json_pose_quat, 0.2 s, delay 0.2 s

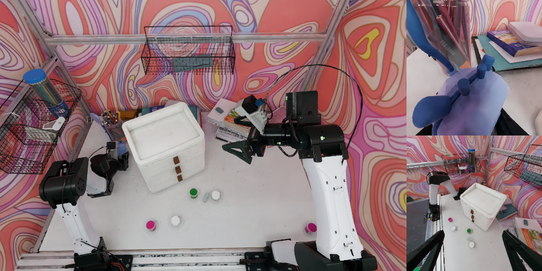R 255 -144 430, 35 85 -40, 92 -39 -2, 97. L 470 339 27, 93 -11 -35, -11 -99 1, 59. Camera -110 -60 884, 62 0 -78, -2 -100 -1
{"right": {"position": [0.255, -0.144, 0.430], "rotation": [0.309, -0.699, -0.457, -0.455], "gripper": 0.097}, "left": {"position": [0.470, 0.339, 0.027], "rotation": [0.036, 0.821, -0.040, 0.568], "gripper": 0.059}}

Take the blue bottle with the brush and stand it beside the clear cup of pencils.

{"right": {"position": [0.255, -0.144, 0.431], "rotation": [0.309, -0.700, -0.456, -0.455]}, "left": {"position": [0.471, 0.338, 0.027], "rotation": [0.035, 0.820, -0.038, 0.570], "gripper": 0.056}}
